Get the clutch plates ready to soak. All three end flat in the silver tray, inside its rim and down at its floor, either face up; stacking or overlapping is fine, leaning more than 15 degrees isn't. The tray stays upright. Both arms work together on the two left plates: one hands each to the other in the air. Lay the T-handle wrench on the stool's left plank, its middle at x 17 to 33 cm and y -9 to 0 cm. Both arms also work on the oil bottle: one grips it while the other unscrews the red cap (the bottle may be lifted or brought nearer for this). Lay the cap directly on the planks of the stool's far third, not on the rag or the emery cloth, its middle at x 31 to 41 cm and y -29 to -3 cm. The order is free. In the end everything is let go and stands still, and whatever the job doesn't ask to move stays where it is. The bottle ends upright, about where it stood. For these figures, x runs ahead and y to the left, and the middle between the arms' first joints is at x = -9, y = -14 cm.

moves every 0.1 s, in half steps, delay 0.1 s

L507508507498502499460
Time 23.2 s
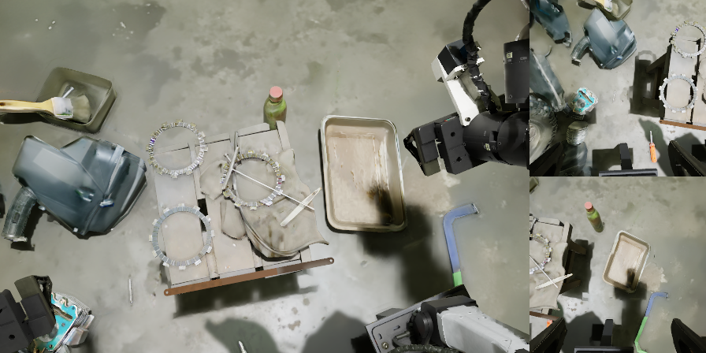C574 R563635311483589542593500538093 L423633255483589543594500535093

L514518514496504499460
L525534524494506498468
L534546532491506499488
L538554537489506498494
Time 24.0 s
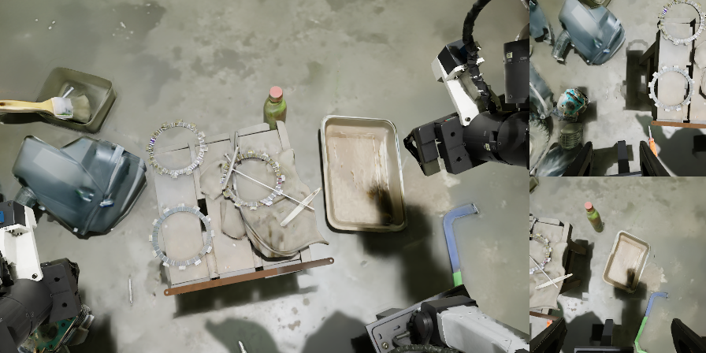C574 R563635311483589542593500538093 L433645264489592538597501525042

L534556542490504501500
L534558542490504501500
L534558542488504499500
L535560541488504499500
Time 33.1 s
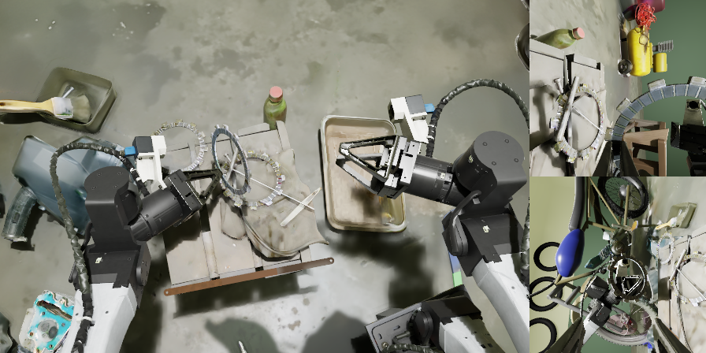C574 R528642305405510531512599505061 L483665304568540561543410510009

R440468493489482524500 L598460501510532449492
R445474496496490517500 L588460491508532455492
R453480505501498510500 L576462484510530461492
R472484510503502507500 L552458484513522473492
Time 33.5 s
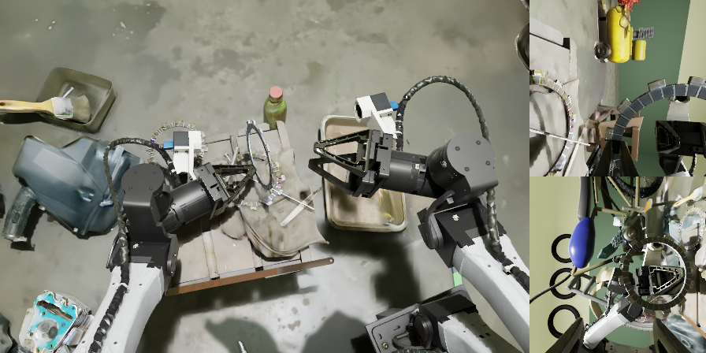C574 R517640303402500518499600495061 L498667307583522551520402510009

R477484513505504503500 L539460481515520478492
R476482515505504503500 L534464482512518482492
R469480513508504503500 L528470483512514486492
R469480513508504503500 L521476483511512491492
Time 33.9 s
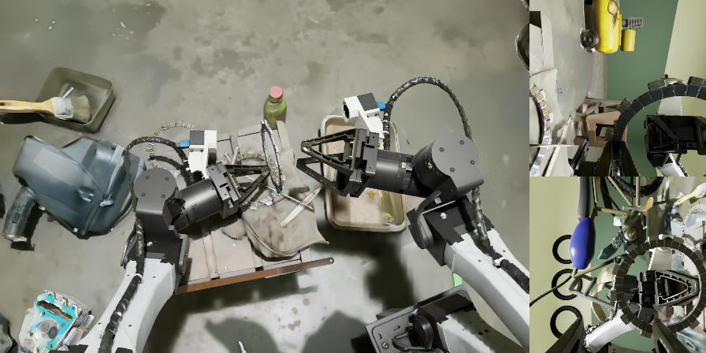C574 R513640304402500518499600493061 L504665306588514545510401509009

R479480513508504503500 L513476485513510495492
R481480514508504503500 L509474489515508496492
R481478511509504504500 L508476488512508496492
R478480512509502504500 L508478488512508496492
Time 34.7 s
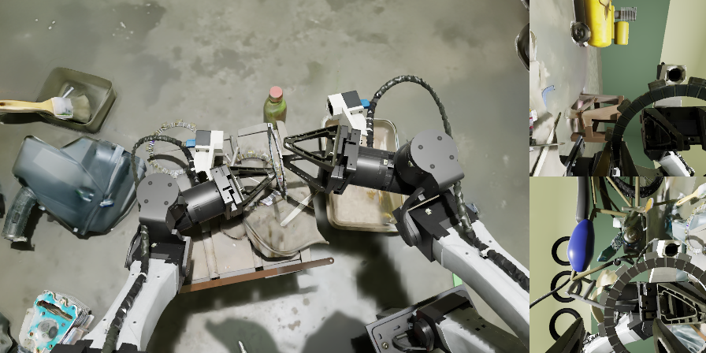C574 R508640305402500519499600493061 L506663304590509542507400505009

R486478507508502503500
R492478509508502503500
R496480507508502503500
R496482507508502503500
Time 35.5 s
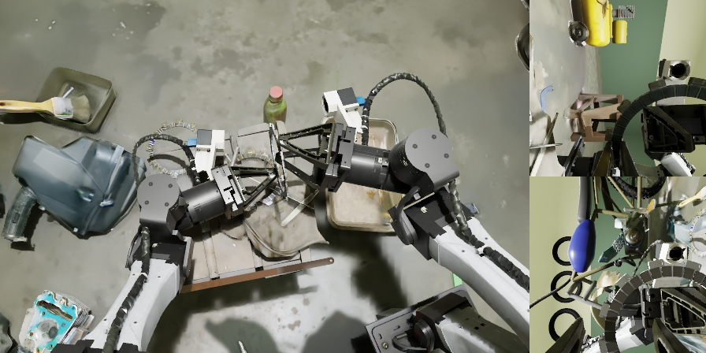C574 R506639306402499520498600494061 L506662304591508542507400503008

R499494502
hold
hold
hold
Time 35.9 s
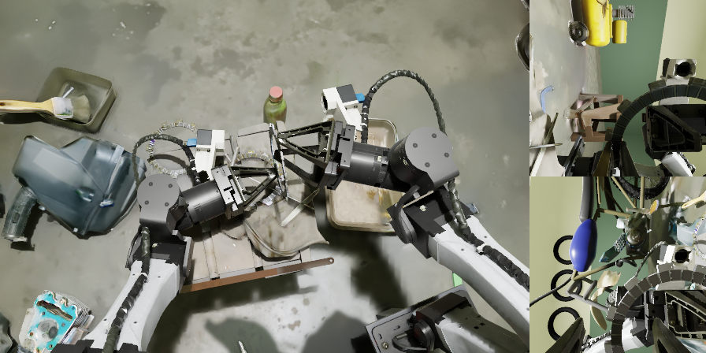C574 R505638306402498520498600497061 L506662304591508542507400503008

hold
R500500500500500500460
R500500500500500500460
R500500500500500500460
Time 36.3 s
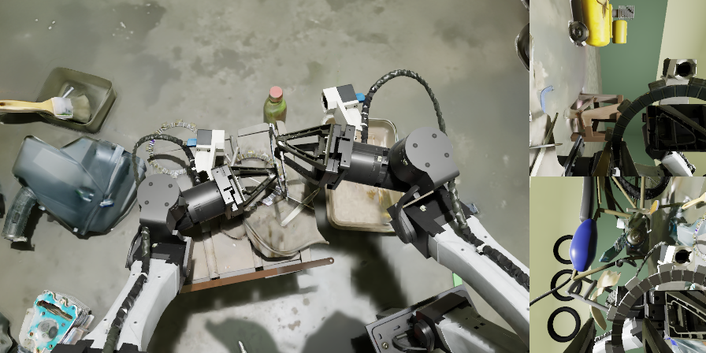C574 R505638306402498520498600497032 L506662304591508542507400503008

R500500500500500500478
R501504498498500499484
R501504498501500498485
R500504500501500498485
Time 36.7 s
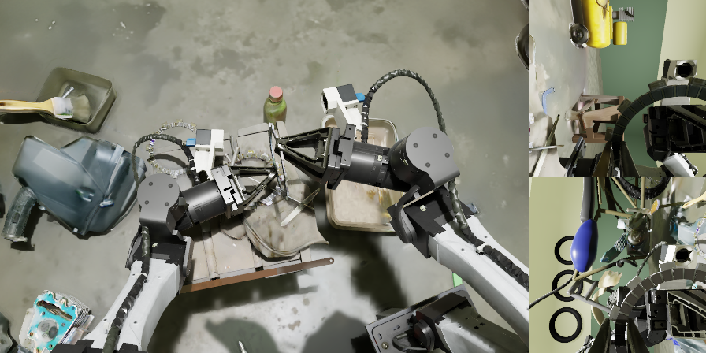C574 R505637306402498520497600496016 L506662304590508542508400502008

R500502500
hold
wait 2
L499498497498502499534
L499498497498502499534
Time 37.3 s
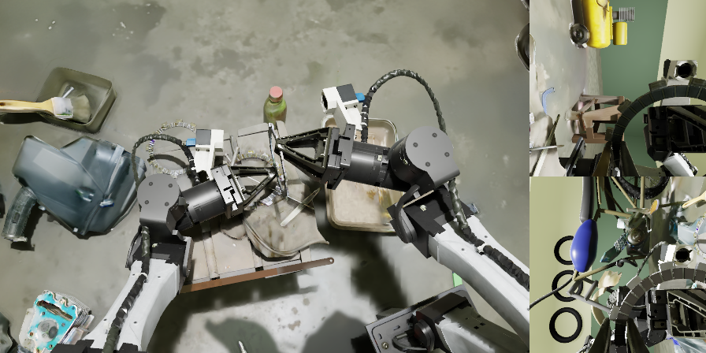C574 R505638306402498520497600496016 L506663304590508543507400503013

L502498497502502501524
hold
hold
hold
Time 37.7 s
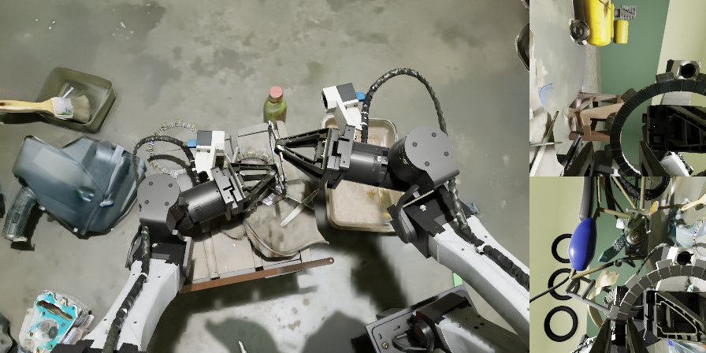C574 R505638306402499520499600499015 L506663304591508541506400506041

hold
hold
R516502498 L488496499
R531502497498502499490 L481496497
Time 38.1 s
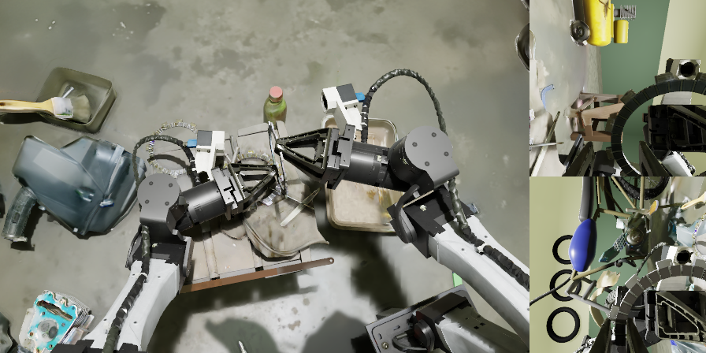C574 R505638306402499520498600497015 L506663304591509541507400505041

R550514497498506496490 L465494495502498504500
R566526499494510491490 L452494492502496504500
R568546502491514484490 L437494496503490509500
R567562509486518478490 L432498500504488515500
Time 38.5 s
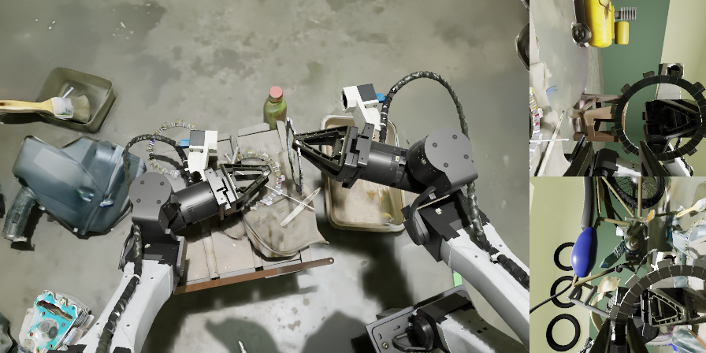C574 R513638308404500527499600495015 L502662304590510543509400503041

R560578511482520473490 L433504506503486521500
R557588512478522471490 L433508510503486528500
R553596511475522469490 L435508514502486533500
R553602511473524468490 L436504517504484537500
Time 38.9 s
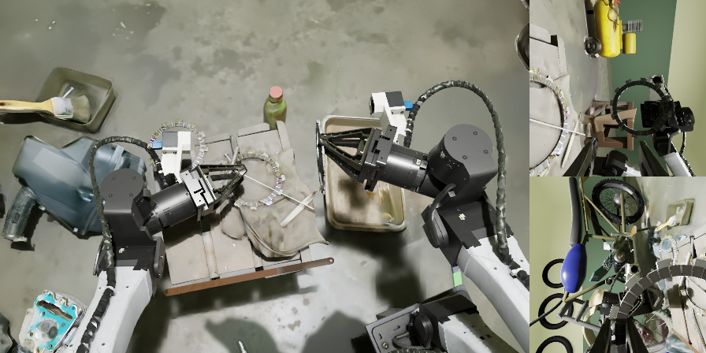C574 R523646311408513537508599487015 L492663304585518549519402502041

R550604512475524466490 L439508512502484540500
R549604513475524466490 L443512510498486542500
R548602515475524466490 L443516510497488544500
R545604518472524467490 L442516511494488544500
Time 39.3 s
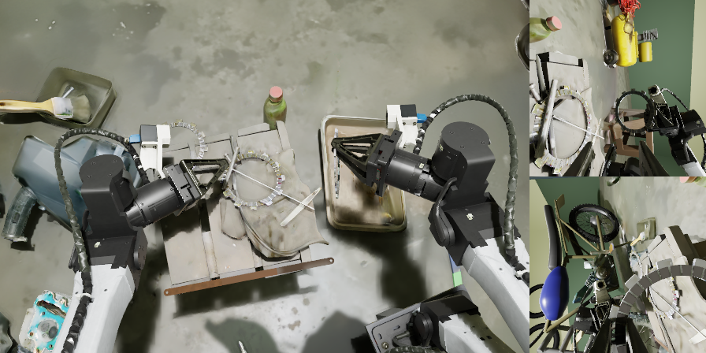C574 R530658314417531546520594473015 L484663307578531554536407502041

R543606522472524467490 L442516511493490546500
R542604523473524468490 L443516513492490545500
R541596525475524469490 L444520515489492545500
R540592527478524468490 L444528515486492546500
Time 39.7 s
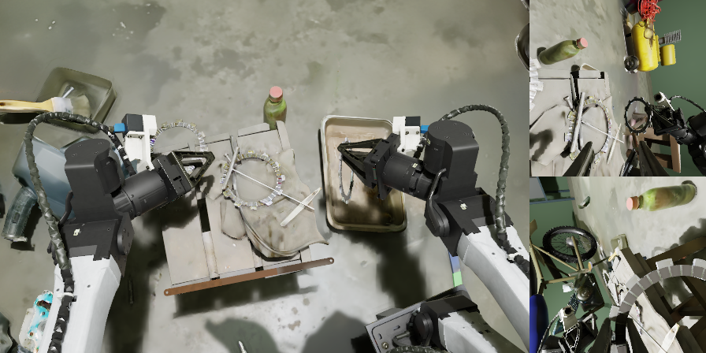C574 R536673317429550550530585457015 L477662310567547557555417503041

R537590527480522469490 L443538517482492545500
R536586529480522469490 L441548516478492543500
R535582531482522469490 L441550516475492544500
R533578530482522469490 L441548516475494544500
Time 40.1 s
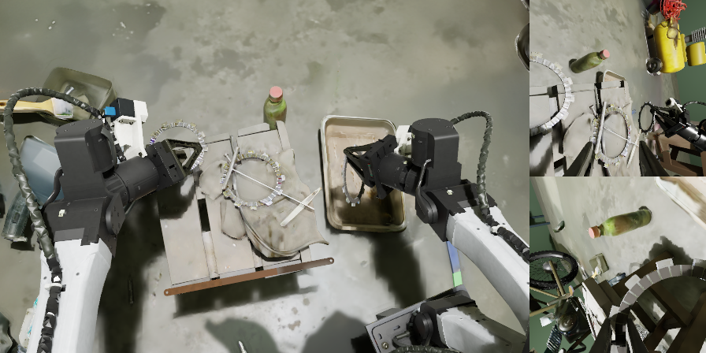C574 R542688321444566550535573442015 L471662313555561557571430506041

R534578528480524469490 L442544519477494545500
R536578529478524468490 L444544518478494543500
R537578527478526468490 L446546516475496544500
R540582522473528468490 L446546516475496544500
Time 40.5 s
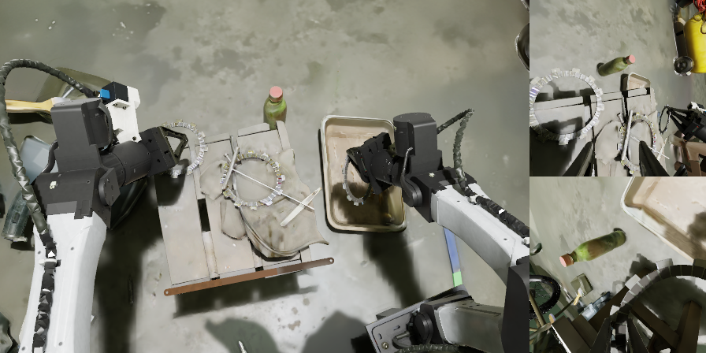C574 R546700325460579547539561431015 L464664318539574554584447512041

R544584517472530467490 L446544512475496544500
R545586516470530465490 L449546507474498543500
R547586512469532464490 L453546502474500543500
R548588508467532463490 L453548502472500542500
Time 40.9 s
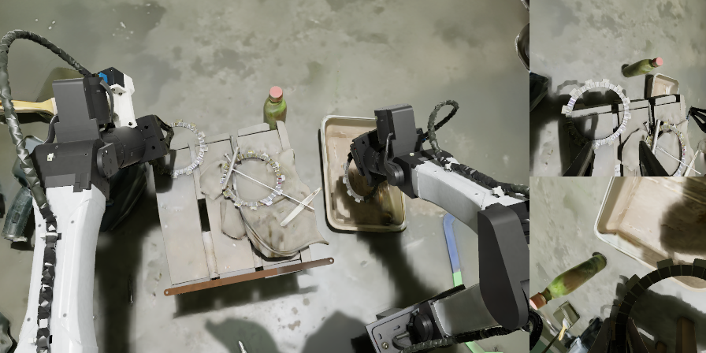C574 R551712330479589540537545419015 L457666322523584549593466515041

R551588503465534462490 L453552495469502542500
R552588499465534459490 L454554493468502541500
R553588492465534459490 L456560487467502538500
R554590488466532458490 L458564484467502535500
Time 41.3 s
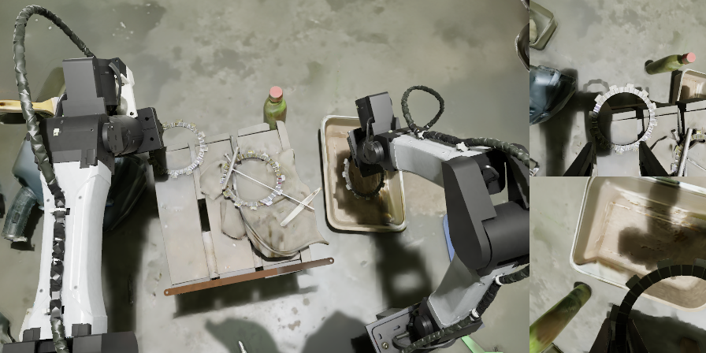C574 R556725335500596529529528409015 L451669325507591541598485515041

R553592482467528459490 L465566481467502528500
R552592477469526460490 L472564481467502524500
R548594472471522464490 L481558482473500515500
R543592469475518466490 L486554481476500510500
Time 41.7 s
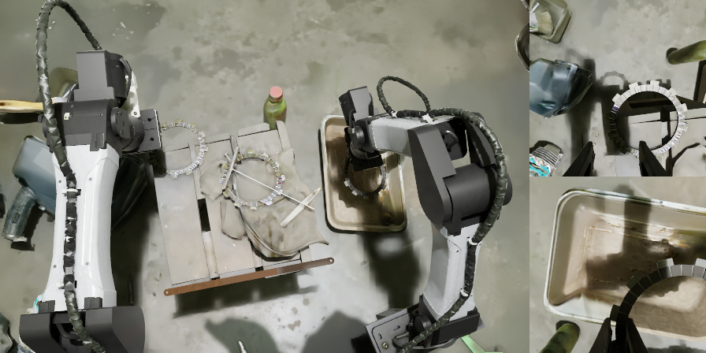C574 R561738338518597518520514403015 L447676325497595531599499514041

R540592466477514470490 L492540483481498507500
R536592464480512472490 L493530488487498505500
R533586462482510476490 L494524491489498505500
R530578462485508480490 L496524492491498503500
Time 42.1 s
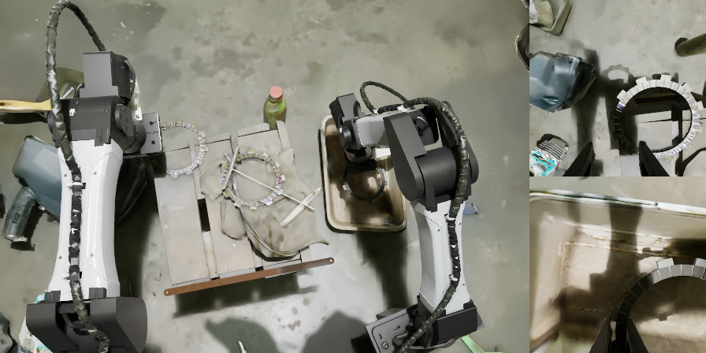C574 R564752338529595510514506401015 L446678323495596526599502513041

R525564466487504484490 L496524492491496503500
R520552470487502487490 L496524492491496503500
R519544472489502488490 L496522495493496503500
R518540469489502488490 L498516496494498501500
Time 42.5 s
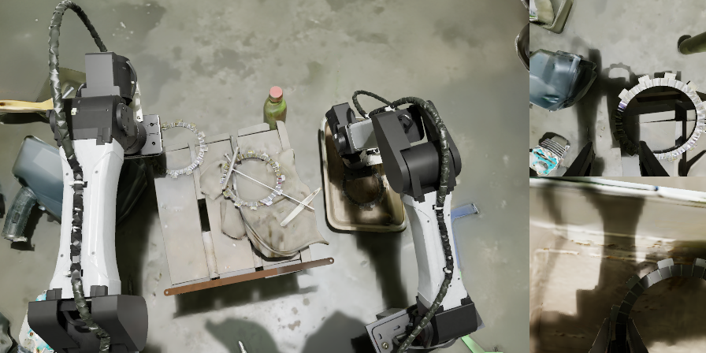C574 R566761337533594507512504401015 L446680323494597524599503513041

R519536465488500489490 L499506497
R519532465488500489490
R519530465488500489490
R518530466488500489490
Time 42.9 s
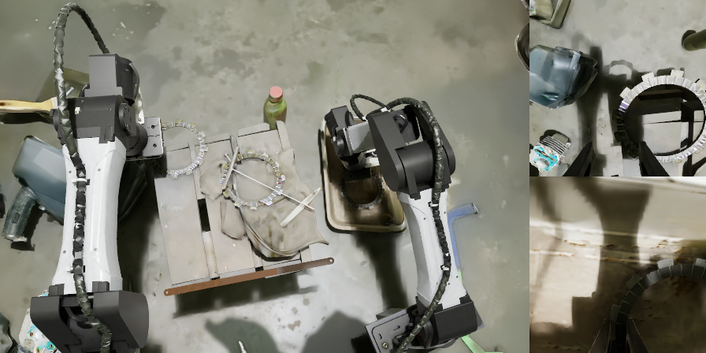C574 R566765337533594507511504401015 L446682322493597522599504513041

R517532463488500489490
R518530462488500489490
R518524462487500491490
R516518465487500491490
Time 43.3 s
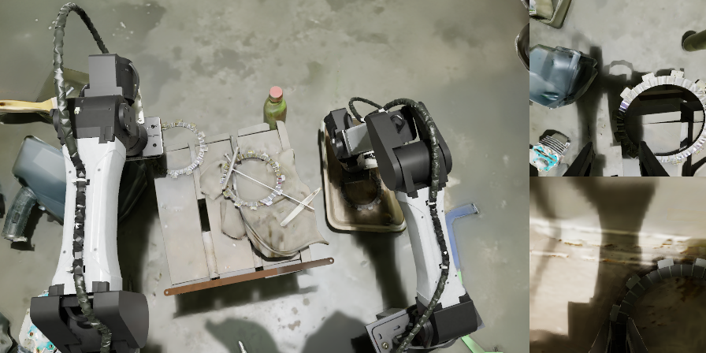C574 R566768337534594508511504401015 L446681322493597522599504513041

R516514465487500491490
R517514463487500491490
R517516461487500491490
R516514462487500491490
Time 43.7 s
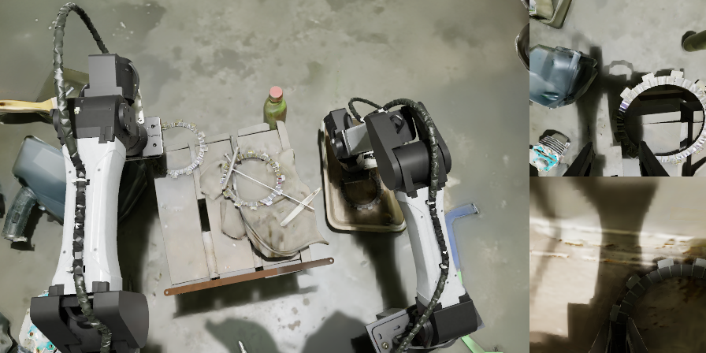C574 R566768337534594508511504401015 L446681322493597522599504513041

R514510468488500492490
R510504478492500494490
R505500489
R502498494
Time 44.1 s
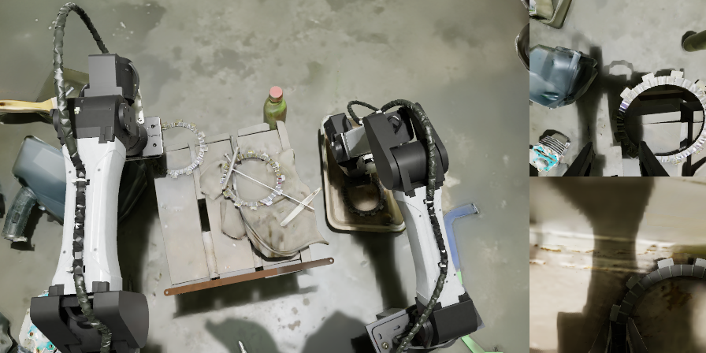C574 R568770333537593503511499401015 L446681322493597522599504513041

R501500496
hold
hold
R498498503
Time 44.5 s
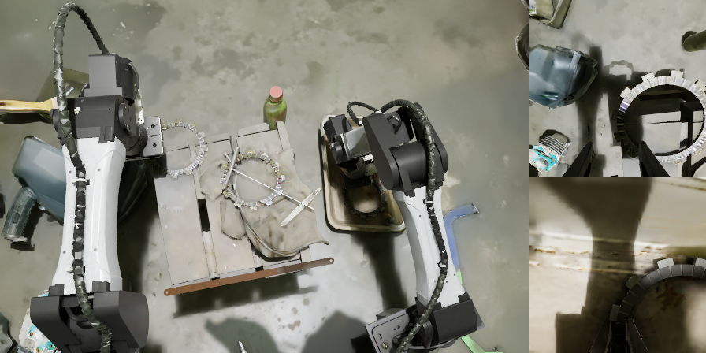C574 R568770332538593502511498401015 L446681322493597522599504513041

hold
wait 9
R499498502502500501519 L497506501
R499498502502500501519 L497512501502500501500
R499498502502500501516 L497512501
